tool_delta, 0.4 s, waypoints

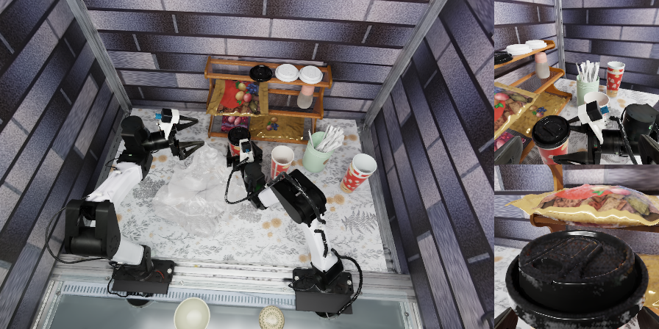R -4 869 619, -25 1 97, 97 1 25, 94. L -144 677 536, 96 1 29, 29 -2 -96, 94. Camera 1002, 2 85 53, 100 -2 0

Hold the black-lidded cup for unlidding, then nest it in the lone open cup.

R492500515501497498501 L499499500500500500501
